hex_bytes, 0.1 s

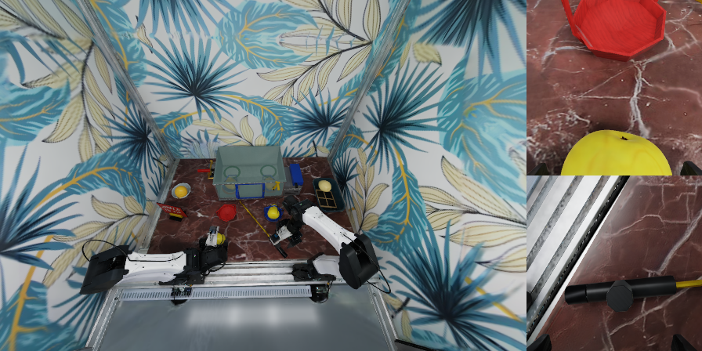R 123 822 240, -32 91 -27, -54 6 84, 81. L -206 888 256, 11 65 75, 99 -2 -13, 91. Camera 923, 2 80 60, 100 -3 0

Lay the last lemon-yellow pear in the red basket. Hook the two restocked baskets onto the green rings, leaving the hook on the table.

7FE7F980D83E7F37D622A800800800800800800088
